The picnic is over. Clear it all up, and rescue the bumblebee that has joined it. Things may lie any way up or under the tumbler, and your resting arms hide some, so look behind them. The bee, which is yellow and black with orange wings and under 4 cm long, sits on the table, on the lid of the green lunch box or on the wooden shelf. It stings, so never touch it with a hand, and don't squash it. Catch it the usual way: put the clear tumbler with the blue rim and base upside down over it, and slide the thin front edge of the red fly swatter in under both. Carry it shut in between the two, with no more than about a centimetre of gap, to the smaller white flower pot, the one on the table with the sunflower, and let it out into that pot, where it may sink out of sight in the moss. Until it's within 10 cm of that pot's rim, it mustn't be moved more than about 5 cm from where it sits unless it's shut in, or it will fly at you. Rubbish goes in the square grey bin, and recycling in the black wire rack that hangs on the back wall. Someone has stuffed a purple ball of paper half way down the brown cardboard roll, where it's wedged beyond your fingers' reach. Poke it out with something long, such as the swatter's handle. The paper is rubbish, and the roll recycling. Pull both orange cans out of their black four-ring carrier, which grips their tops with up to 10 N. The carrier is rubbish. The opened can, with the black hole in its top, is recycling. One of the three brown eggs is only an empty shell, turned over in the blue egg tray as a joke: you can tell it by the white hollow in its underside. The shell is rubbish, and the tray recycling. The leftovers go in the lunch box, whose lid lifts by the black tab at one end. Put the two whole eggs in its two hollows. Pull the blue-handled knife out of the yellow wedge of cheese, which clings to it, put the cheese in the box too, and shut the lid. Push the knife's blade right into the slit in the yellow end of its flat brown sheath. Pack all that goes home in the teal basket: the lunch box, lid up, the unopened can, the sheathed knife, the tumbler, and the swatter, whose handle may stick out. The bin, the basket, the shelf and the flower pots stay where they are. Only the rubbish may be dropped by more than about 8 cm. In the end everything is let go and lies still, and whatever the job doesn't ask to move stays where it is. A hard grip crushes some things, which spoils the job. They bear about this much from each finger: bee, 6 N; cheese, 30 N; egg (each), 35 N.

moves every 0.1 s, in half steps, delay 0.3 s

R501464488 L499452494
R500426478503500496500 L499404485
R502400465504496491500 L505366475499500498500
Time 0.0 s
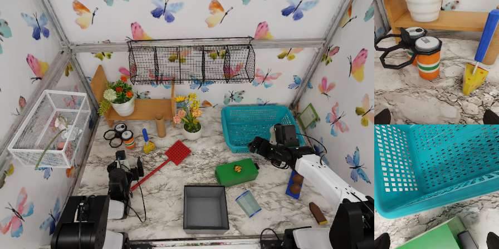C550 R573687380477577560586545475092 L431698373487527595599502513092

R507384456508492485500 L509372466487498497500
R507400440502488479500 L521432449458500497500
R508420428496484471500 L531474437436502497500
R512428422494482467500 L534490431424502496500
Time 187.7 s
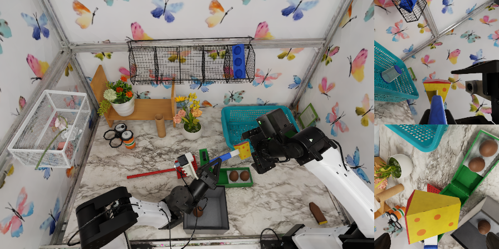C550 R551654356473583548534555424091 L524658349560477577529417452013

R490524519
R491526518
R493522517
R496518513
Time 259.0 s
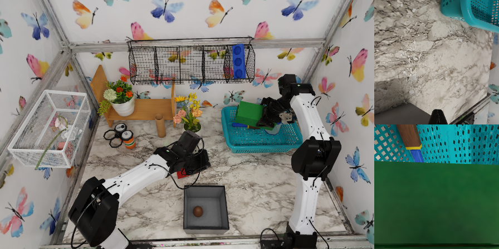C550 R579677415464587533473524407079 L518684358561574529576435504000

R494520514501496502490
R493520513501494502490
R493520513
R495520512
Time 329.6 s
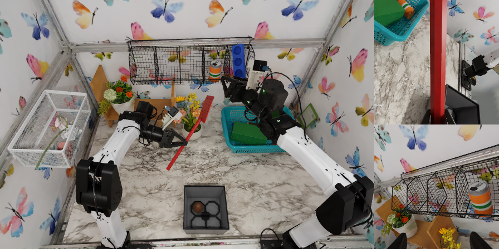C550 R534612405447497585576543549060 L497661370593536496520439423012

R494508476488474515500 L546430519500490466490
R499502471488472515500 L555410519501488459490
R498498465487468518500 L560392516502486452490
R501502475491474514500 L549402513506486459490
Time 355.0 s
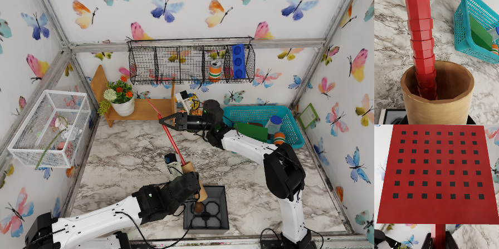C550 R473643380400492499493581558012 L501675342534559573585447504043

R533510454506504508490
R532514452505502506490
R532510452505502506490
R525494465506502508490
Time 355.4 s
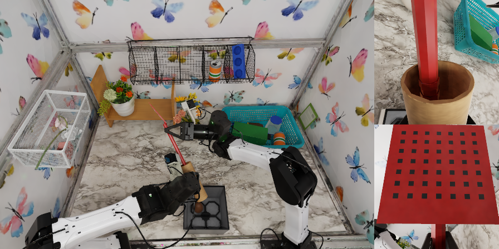C550 R478646372401489499491580560012 L501675342534559573584447504043

R523490466508504507490
R522492468508504507490
R524498467505504506490
R518494475505502506490
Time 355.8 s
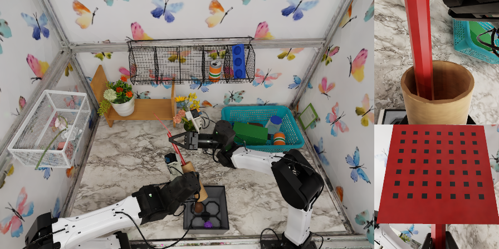C550 R481652367401490499491580560012 L501675342534559573584446504043

R516494478505502504490
R517494480
R516498478
R516498478
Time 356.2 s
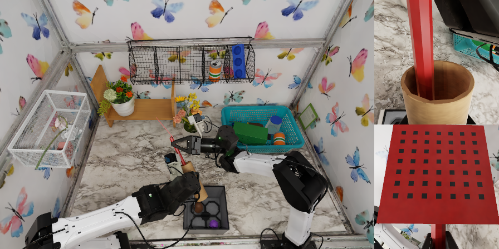C550 R483654364401489499490579561012 L501675342534559574584446504043

R517498480502500504490
R516496478
R515492481
R512492485
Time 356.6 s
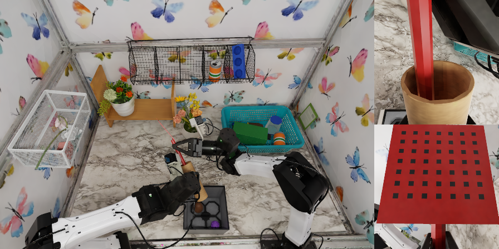C550 R485656362401489499490579561012 L501675342534559574584446504043

R511490486
R509490486
R510490488
R510490488
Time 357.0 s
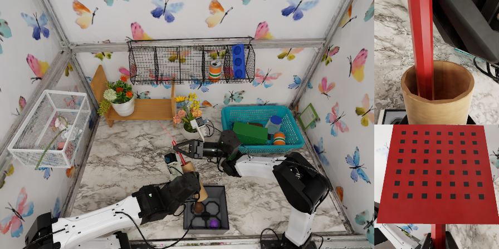C550 R485656361401488499490578561012 L501675342534559574584446504043

R508490489
R503492494
R501498497
hold
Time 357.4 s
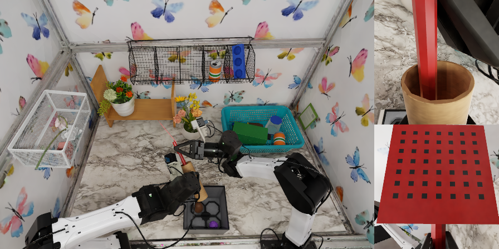C550 R486656360401488498489578562012 L501675342534559574584446504043

hold
hold
hold
hold
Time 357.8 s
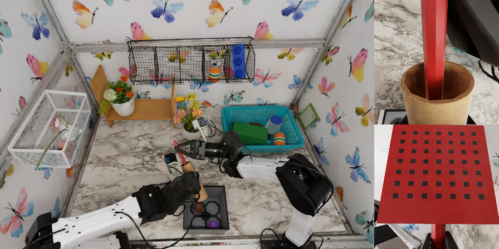C550 R487655360401487498489578562012 L501675342534559574584446504043

R487484523
R476468544498500496490
R468456559
R463458568
R461478572491498491490
R461494568487498489490
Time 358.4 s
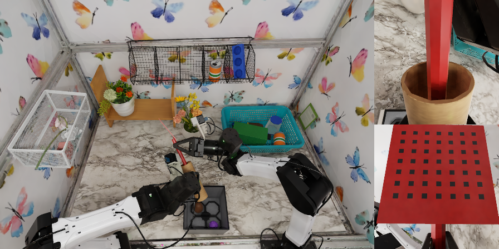C550 R485649362401485498487577563012 L501675342534559574584446504043

R462490571487500489490
R464484570490500489490
R466484569491500491490
R467482571491500491490
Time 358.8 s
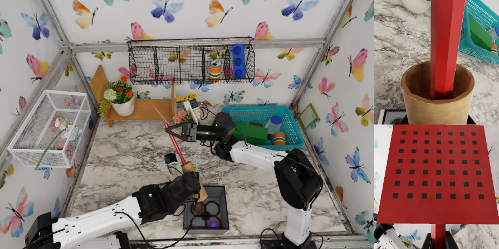C550 R478639371401485497486576564012 L501675342534559574584446504043

R464486575490500489490
R466492569490500489490
R503500566493504479490
R540510560497508468490
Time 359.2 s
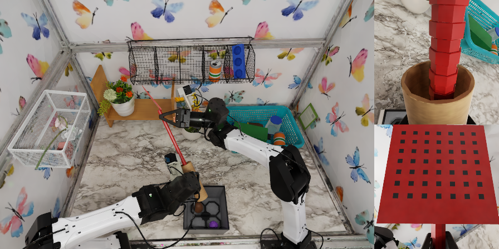C550 R473630378401484497486575564012 L501675342534559574584446504043

R550518553500508469490
R565532543500508466490
R572540526500506464490
R582536514501504463490
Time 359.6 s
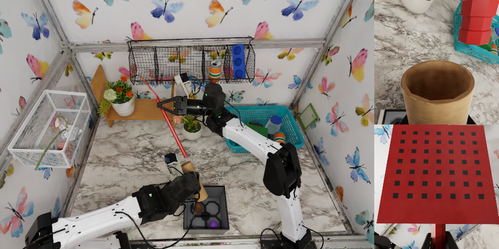C550 R473625387400490499492576564012 L501675342534559574584446504043

R591520507506504463490 L486488525505500504490
R595512505508504464490 L474476550507500510490
R598514506508504464490 L468464568512502514490
R571512497507502474490 L489464544510508511490
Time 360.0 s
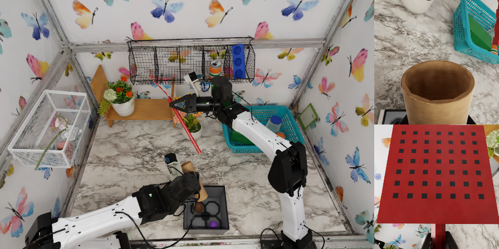C550 R483634394401509506510578562012 L501675342533559574584447504043

R566520497504502473490 L496454540512512510490
R571526502503502471490 L492448545514512509490
R581524505504504469490 L482440561516508510490
R571520506504504473490 L487446549515508508490
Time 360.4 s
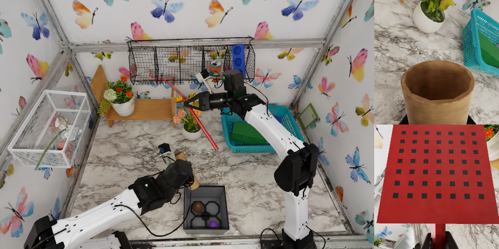C550 R495636396403523510524574563012 L494672351525558577588453507043

R575538511501504470490 L492446549516510510490
R574548509500504469490 L489442553516510510490
R579552513499504467490 L482434566519508510490
R565554512496502471490 L489440553517508507490
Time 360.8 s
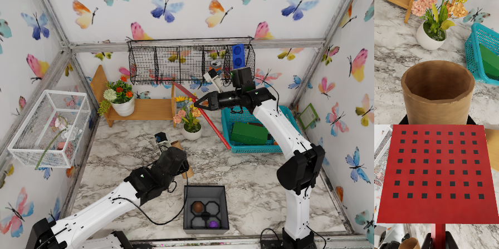C550 R507638397408536515537568564012 L489666361521555581591458505043

R569562516495504469490 L491440552518510509490
R573570514494504467490 L490440555520510508490
R581574517493506465490 L482432566521508510490
R568562514493504470490 L490436555520508508490
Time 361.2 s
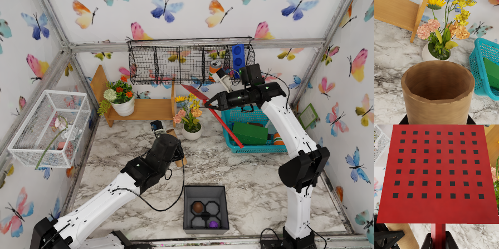C550 R515640398413546518546561565012 L484660369516552584593463504043

R569562516493504470490 L493434556520510508490
R573564514495504469490 L489432557522510509490
R580570515494504467490 L481428568523508510490
R566562511492502472490 L488434556522508507490
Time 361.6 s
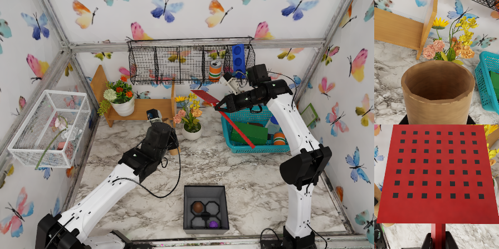C550 R526646401422558522558553562012 L478655378512548587595469504043

R572566513492504471490 L490432555522508509490
R574570513491504469490 L487430558522508509490
R582572516492504468490 L481424568523506510490
R570566513492504472490 L486432557522508509490
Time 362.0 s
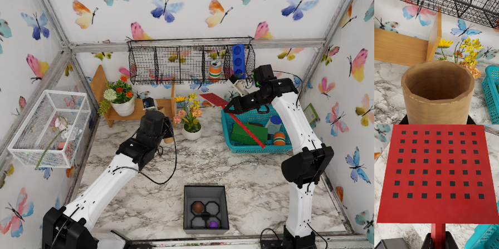C550 R536652403432568526567544561012 L473649388508542590597475503043

R572570513492504471490 L487432554523508510490
R575578511491504469490 L486430557523508510490
R582578511492504466490 L479422569524506512490
R567566508491502473490 L486430557523508510490
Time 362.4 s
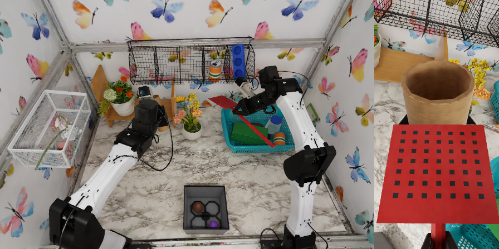C550 R548658406444578530575532557012 L467642398504536593598481503043

R572560513495504473490 L487432554522508511490
R574564516497504472490 L486430557523508513490
R581576517495506469490 L478422567525506514490
R570554513498504474490 L485434555522506511490
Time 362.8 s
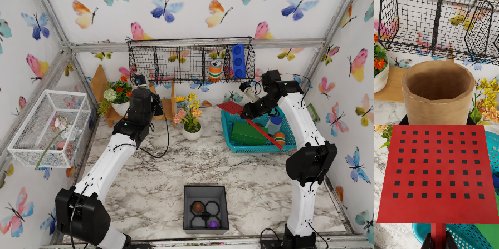C550 R556666408456584530580523555012 L462636407501531595599486504043

R561540514500504478490 L485436553522508511490
R555536510501502479490 L484432556523508513490
R556540507498502479490 L478422566525506514490
R547534503496502484490 L485434553522506511490
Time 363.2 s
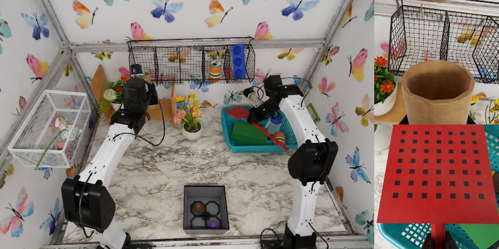C550 R566675410469590530585512552012 L456630416497524597600492505043

R539528502498502488490 L485440555520508512490
R532534501497502490490 L483442558519508515490
R528542497495500491490 L475438569518506518490
R523526497497500495490 L485454548514506513490
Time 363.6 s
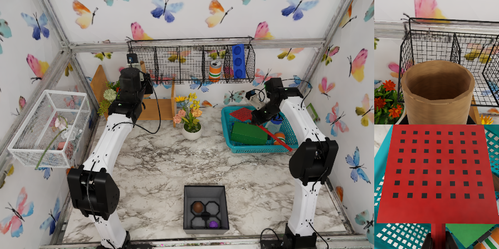C550 R572680412477592532586504550012 L451623425495517598600498506043

R519534497 L501472524507508510490
R514542497 L513486504503510505490
R512544494 L516484501505510504490
R511538499 L516484501505510502490
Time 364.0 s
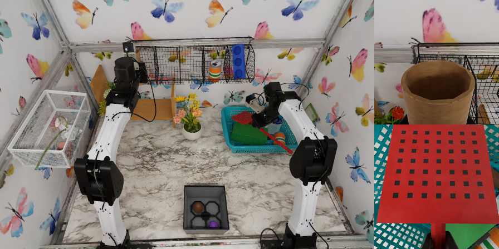C550 R574686412481593531587501549012 L445617435492510599600504507043

R511526503 L516486501505510502490
R510520502 L513486500505508502490
R511512499 L509486500504504500490
R509508495 L505480497506502499490
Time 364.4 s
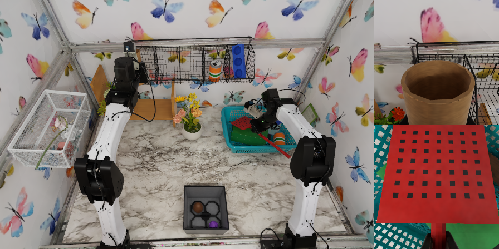C550 R575695412482594529587501549012 L446617435494510599600505506043

R505504493 L503476496508500498490
R503502489495498503490 L502480495508498498490
R502504490495500503490 L501478493507496496490
R500504491493500504490 L502476490507496496490
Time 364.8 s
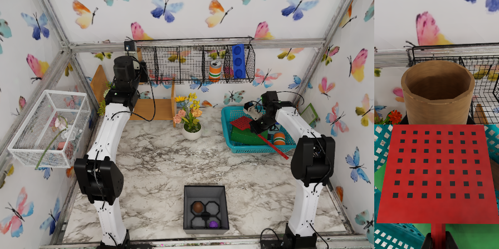C550 R575697413482593533587500549012 L447615435496509600600506503043

R500504491494500505490 L499478489505496497490
R502504490493500504490 L499478489505496497490
R502504490493500504490 L499480489505496497490
R502504490493500504490 L500482491505496497490
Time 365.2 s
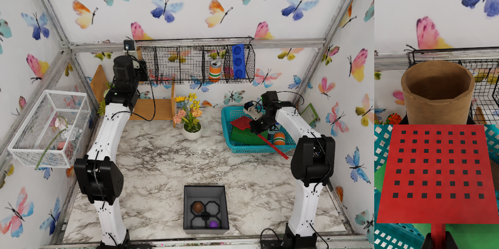C550 R575697413482593533587500549012 L447614435496507600600505503043

R502504490493500504490 L497482490505496497490
R502504490493500504490 L497482490505496497490
R502504490493500504490 L500484491
R500504491495500503490 L500486491
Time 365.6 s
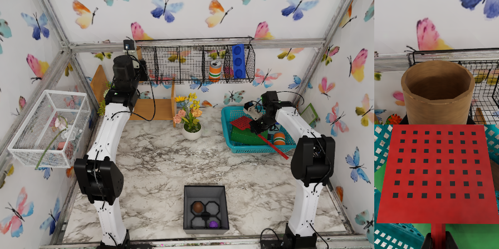C550 R575697413482593533587500549012 L447613435496506600600505503043

R499504494 L502490490
R500504496 L500490491
R501504497 L498492492
R502504499 L498498496
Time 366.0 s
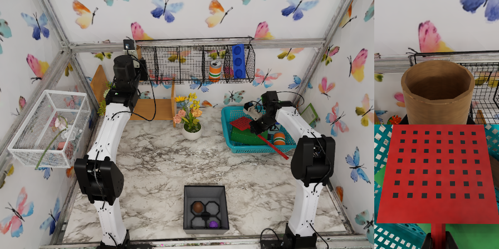C550 R574697412480593531587502550012 L447612435495505600600505505043

R502504499 L500506500
R502504499 L500512504
R503506501 L500512504
R503504501 L499508503
